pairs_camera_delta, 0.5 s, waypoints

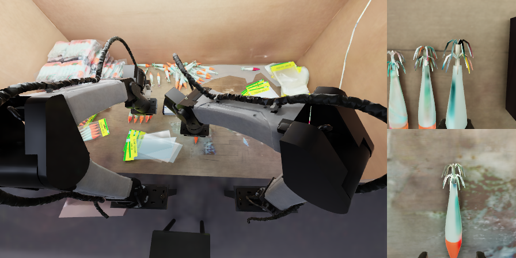R 9 14 560, 4 28 96, 100 6 -6, 38. L -193 -78 622, 5 15 99, 100 0 -5, 14. Camera 568, -4 -40 -91

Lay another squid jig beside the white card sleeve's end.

R: position x=+3 y=+6 z=+28 rotation rx=-1.4 ry=+0.9 rz=-0.2 grip=-1 | L: position x=+2 y=+12 z=+13 rotation rx=-1.4 ry=+0.2 rz=+0.5 grip=-8
